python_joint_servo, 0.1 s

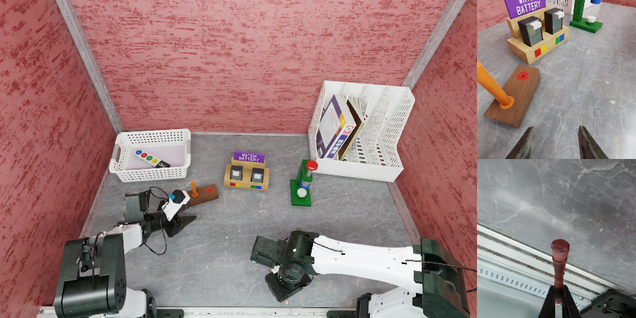R joints 70 86 59 -64 -7 40, 68 -70 82, -11 1 -99, 47 -88 -6, 10. L joints 8 83 27 8 54 42, 308 217 80, 51 -74 -45, -82 -57 0, 45. Camera -128 71 884, 64 -2 -77, 0 -100 2
right.servo_j([1.217, 1.503, 1.034, -1.122, -0.126, 0.703])
right.gripper.move(0.010)
left.servo_j([0.145, 1.444, 0.464, 0.138, 0.939, 0.741])
left.gripper.move(0.045)

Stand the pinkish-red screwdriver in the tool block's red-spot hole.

right.servo_j([1.164, 1.515, 1.115, -1.034, -0.035, 0.605])
right.gripper.move(0.000)
